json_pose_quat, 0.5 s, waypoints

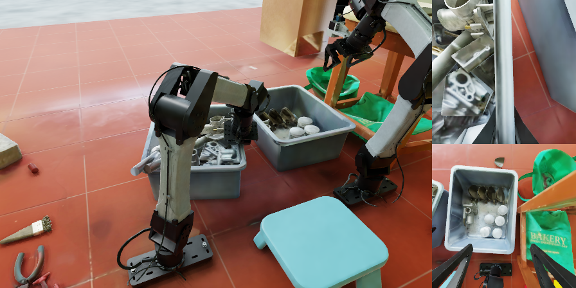R 272 -352 314, 47 1 -88, 1 -100 -1, 95. L 265 2 100, 39 -14 -91, -38 -92 -2, 18. Camera -412 360 647, 75 -31 -58, -38 -92 0
{"right": {"position": [0.272, -0.352, 0.314], "rotation": [0.005, -0.970, -0.001, -0.242], "gripper": 0.095}, "left": {"position": [0.265, 0.002, 0.100], "rotation": [0.032, 0.958, -0.192, 0.212], "gripper": 0.018}}

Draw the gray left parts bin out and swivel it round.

{"left": {"position": [0.264, 0.003, 0.102], "rotation": [0.035, 0.957, -0.193, 0.212], "gripper": 0.007}}
